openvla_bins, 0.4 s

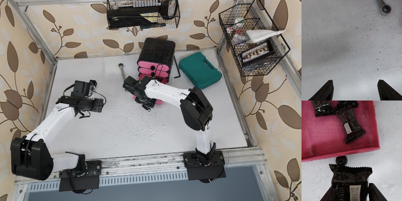R -11 4 991, 13 18 97, 93 32 -19, 43. L -288 18 965, 11 3 99, 98 16 -11, 65. Camera 969, -1 -50 -87

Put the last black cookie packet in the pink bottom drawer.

109 82 155 127 117 108 110 128 128 128 128 128 128 184
